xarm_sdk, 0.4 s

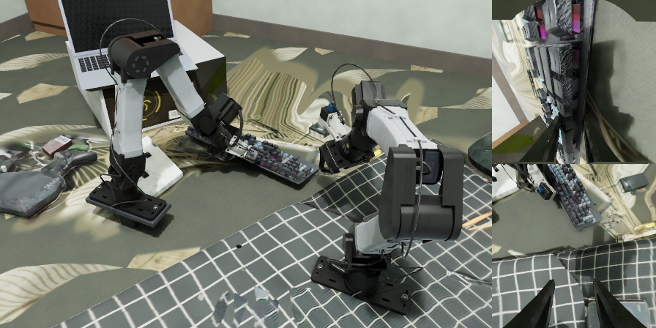R 203 -166 207, 33 42 -84, 79 -62 0, 55. L 342 165 49, 61 -9 -79, -77 15 -61, 34. Camera -584 -310 822, 71 33 -62, 42 -91 0
right.set_servo_cartesian([203.5, -165.6, 206.7, -179.7, -32.4, 51.6])
right.set_gripper_position(511)
left.set_servo_cartesian([342.3, 164.7, 48.8, -142.1, 1.4, -100.1])
left.set_gripper_position(317)

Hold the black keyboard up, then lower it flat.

right.set_servo_cartesian([203.5, -165.5, 206.6, -179.6, -32.4, 51.6])
right.set_gripper_position(516)
left.set_servo_cartesian([358.0, 154.4, 104.5, -150.4, 0.3, -100.1])
left.set_gripper_position(0)
